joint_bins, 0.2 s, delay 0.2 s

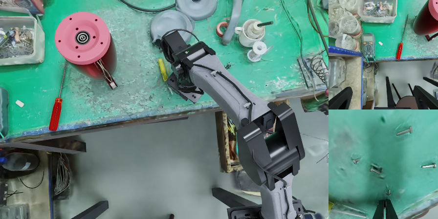R joints 24 130 102 -62 0 69, 389 -129 13, -2 -1 -100, -70 -71 2, 5. L joints 13 76 100 -84 6 11, 273 358 320, 49 2 -87, 1 -100 -2, 92. Camera 183 -41 801, 20 -2 -98, -11 -99 0

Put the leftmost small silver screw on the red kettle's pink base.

131 123 138 117 131 125 7 128 128 128 128 128 128 255
